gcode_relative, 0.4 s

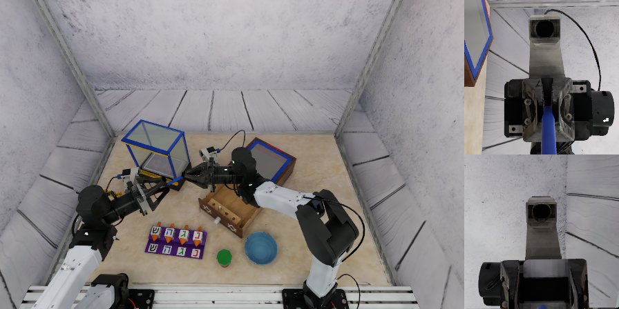R 293 98 273, -2 100 1, -3 1 -100, 8. L 257 159 272, 57 -82 -3, 1 -3 100, 49. Camera -141 -46 879, 65 0 -76, 0 -100 0

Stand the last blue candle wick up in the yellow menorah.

T1 G91 G1 X0.0 Y0.0 Z0.0 A0.0 B0.0 C0.0 S2.2
T2 G91 G1 X8.9 Y-10.7 Z-2.7 A0.0 B0.2 C0.1 S49.8
